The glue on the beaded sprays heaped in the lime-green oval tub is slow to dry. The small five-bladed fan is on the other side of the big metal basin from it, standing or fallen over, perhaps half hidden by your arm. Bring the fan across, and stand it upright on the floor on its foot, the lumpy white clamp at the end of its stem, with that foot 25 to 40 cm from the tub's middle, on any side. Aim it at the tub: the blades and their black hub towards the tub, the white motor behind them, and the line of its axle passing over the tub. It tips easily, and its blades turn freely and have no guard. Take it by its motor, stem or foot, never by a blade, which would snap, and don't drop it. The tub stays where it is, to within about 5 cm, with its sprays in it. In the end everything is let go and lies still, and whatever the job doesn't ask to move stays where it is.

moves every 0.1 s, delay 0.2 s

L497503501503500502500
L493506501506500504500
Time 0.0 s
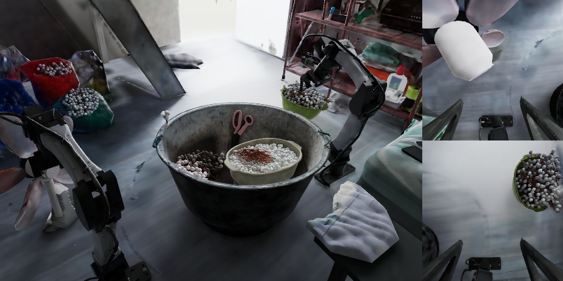C536 R613662580476589540586499552092 L384664438479590539585497553092

L491509499510500507500
L492507497513501509500
L495507497515502510500
L496509498515502510500
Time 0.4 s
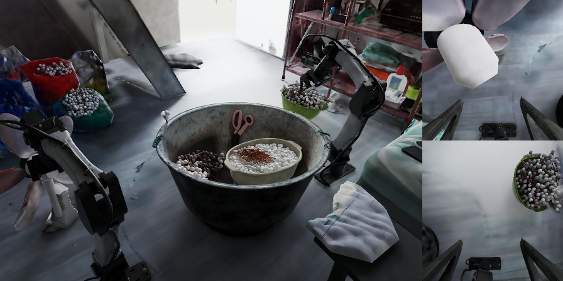C536 R613662580476589540586499552092 L380668439473586544584498554092

L498511499515502509500
L498512500515502509500
L499512501515502510500
L500513501515502510500
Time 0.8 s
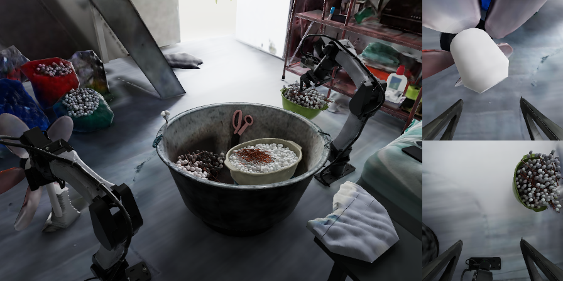C536 R613662580476589540586499552092 L376673439461571559583500555092

L500513501515503510493
L500513502515502510493
L501512502515503509493
L502512502515503509500
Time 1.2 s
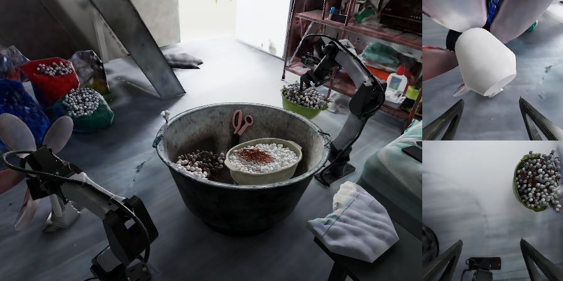C536 R613662580476589540586499552092 L373678439451553569583504556086

L501510501515502509494
L502510500515502508500
L503510498514501507495
L503509497514501507500
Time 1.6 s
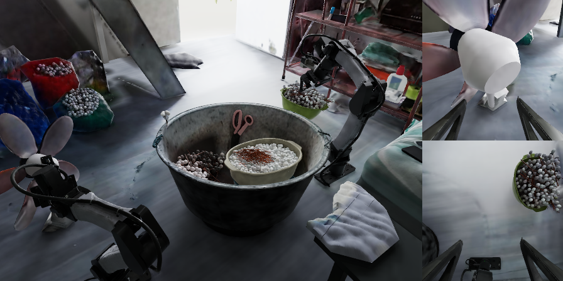C536 R613662580476589540586499552092 L372681439445536576583507556080

L505509495514501508495
L505509493513501507500
L506508495508502503500
L506506496506502501500
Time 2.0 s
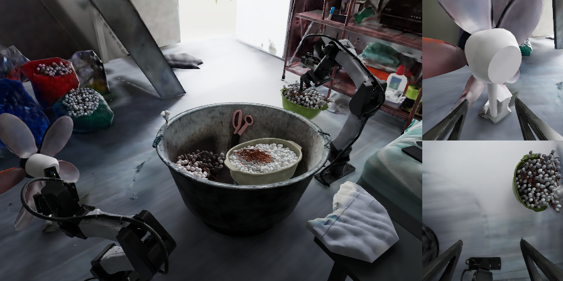C536 R613662580476589540586499552092 L372684438441513579580509559073

L506502497506502503500
L507503496507502504500
L506503497505502502500
L506504497504501501493
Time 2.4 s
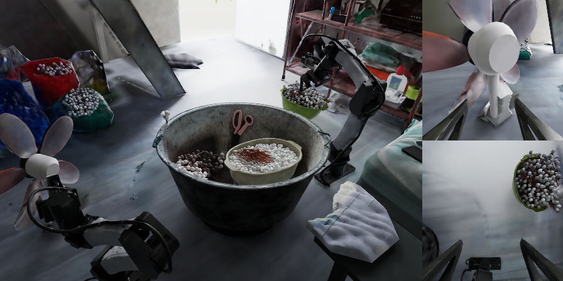C536 R613662580476589540586499552092 L373686436440505580580510559073

L506502496505501502493
L505501496504501503500
L504501498503501501500
L503499500
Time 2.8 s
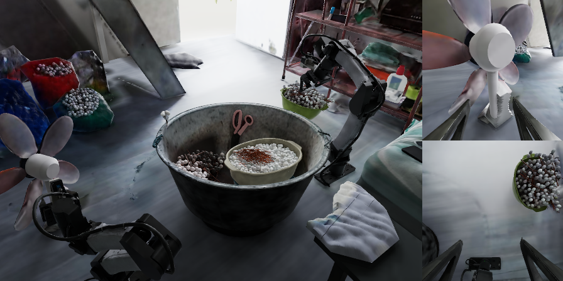C536 R613662580476589540586499552092 L374687435440501580580510560067

L503498500
L503497500
L503497500
L502497500
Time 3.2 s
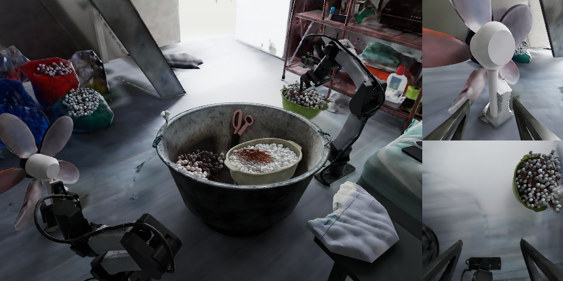C536 R613662580476589540586499552092 L374688434440500580580510560067

L502498501
L502498501
L502499500
L502498500
L502498500
L502498500
L502498500
L502498500
L502498501
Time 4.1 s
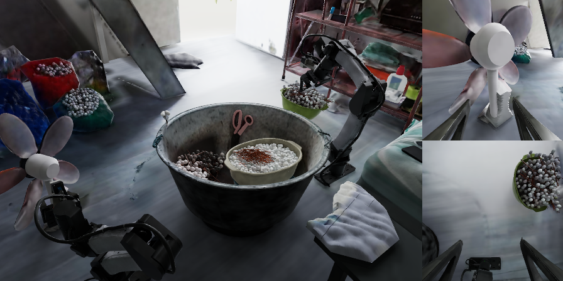C536 R613662580476589540586499552092 L374688434440500580580510560067

L502499500
L502499500
L493498512501502500500
L485497523501503499500
L485503521500503497500
L484494520
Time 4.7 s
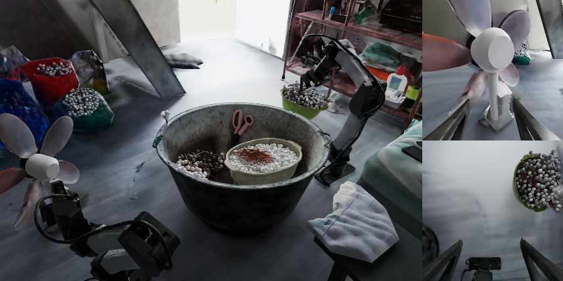C536 R613662580476589540586499552092 L373689437442500582581509558067

L484484519503500502500
L483484520503500502500
L485486515503499502500
L487486512502498502500
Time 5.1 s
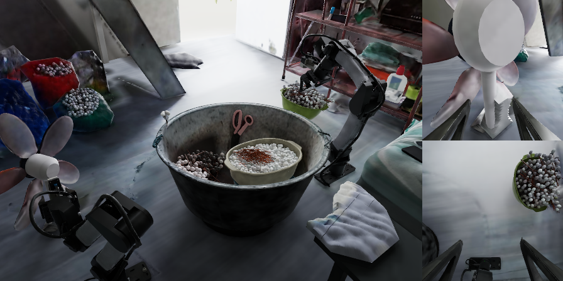C536 R613662580476589540586499552092 L369691443445503583583507555067

L488486511502498502500
L489485511503499503500
L490486509503499503500
L491487510502499502500
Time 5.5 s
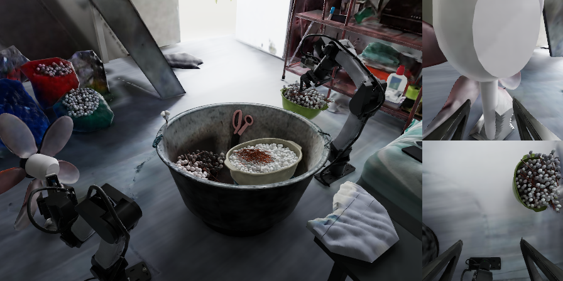C536 R613662580476589540586499552092 L366691446444503583583507555067

L491486510502499502500
L490485511503499503500
L491487509503499502500
L493487507502499502460
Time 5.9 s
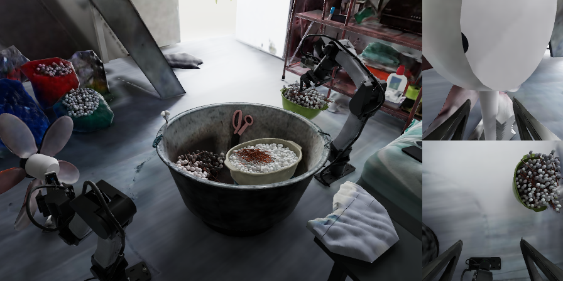C536 R613662580476589540586499552092 L365691448444503583583507555067

L494486505503499502460
L494486504503499502460
L495489504502499502472
L496490504502499502474
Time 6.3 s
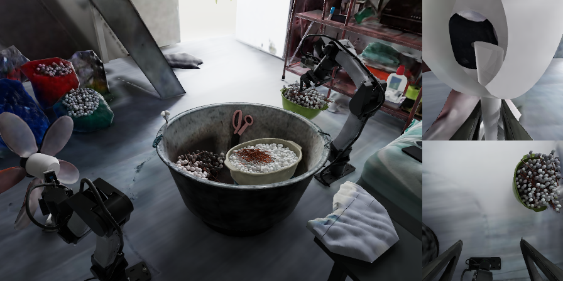C536 R613662580476589540586499552092 L364691449444503583583506556028

L496490504501499502474
L496490504501500502474
L496489504
L496489504
L496489504
L496489504
L496489504
L497490503502500503490
L498490503502500503490
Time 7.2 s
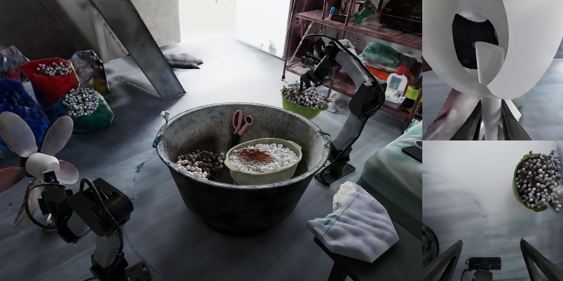C536 R613662580477589540586499552092 L364690450444503583583506556027

L498491503502500503490
L498491502502500502490
L498491502502499502490
L498491502502499502490
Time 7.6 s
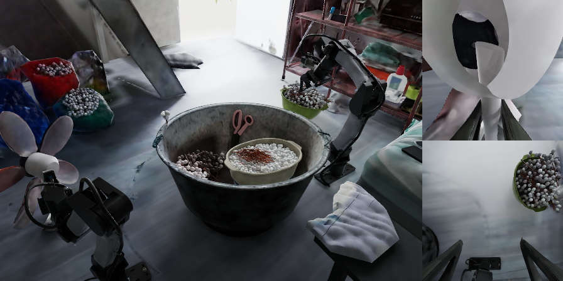C536 R613662580477589540586499552092 L364690450444503583583506556027

L498491502502499503490
L498491502502500503490
L498491502502500503490
L498491501
L499491501
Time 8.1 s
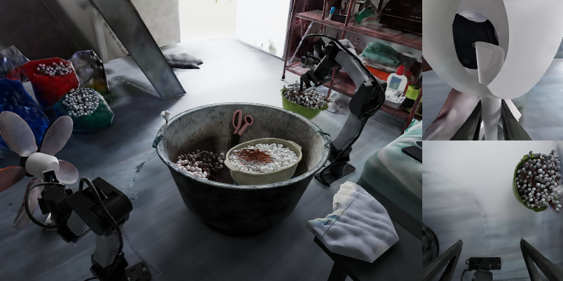C536 R613662580477589540586499552092 L364690450444503583583506556027

L499487501
L499482501
L499479501502500503490
L500477501502500503490
L500478501503500504490
L500479501504500505490
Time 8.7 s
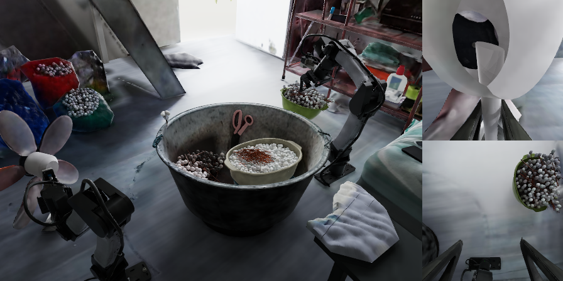C536 R613662580477589540586499552092 L363690450444506582583505556027

L500480501504500506490
L500480501504500506490
L500480501504500506490
L500480501504500506490
L500480501504500506490
L500480501504500505490
L500481500504500505490
L499481500504500505490
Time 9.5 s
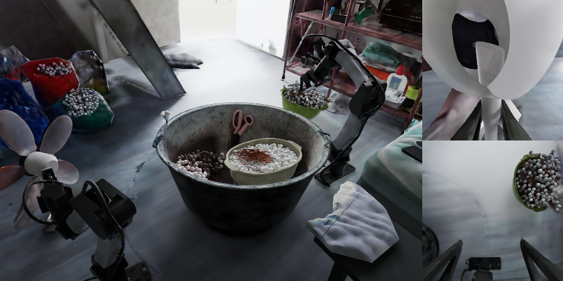C536 R613662580477589540586499552092 L363690450444506582583505556027

L499482500504500505490
L499482500504500505490
L499483500503500505490
L499484500503500504490
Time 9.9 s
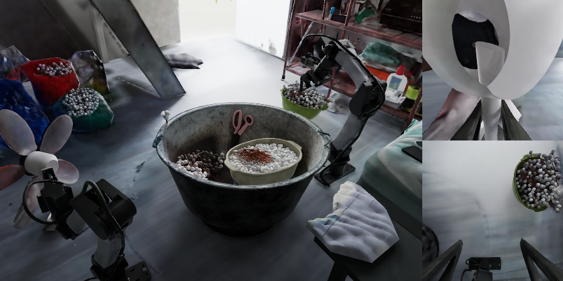C536 R613662580477589540586499552092 L363689450444506583583505556027

L499484500503500504490
L499484500503500504490
L499484500503500504490
L499484500503500504490
L499485500503500504490
L498488500502500503490
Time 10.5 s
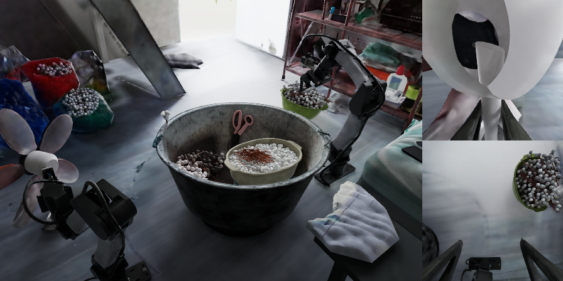C536 R613662580477589540586499552092 L364688450444504583583506556027

L498491500
L499493501
L499494501
L498494500
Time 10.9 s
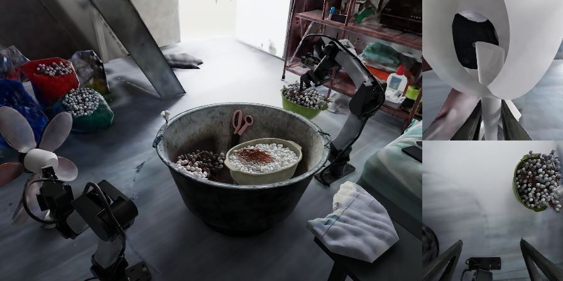C536 R613662580477589540586499552092 L364687450444503583583506556027

L498494500
L499494501
L499494501
L498494500
L498494500
L499494500
L499494501
L499494501
L498495500
L498494500
R493496501504497500500 L502489501
R487492502508494501500 L506483501
R478486501513489501500 L510475501502500502490
R475481498515487501500 L511468501503500504490
R472477495518484501500 L512464502502499504490
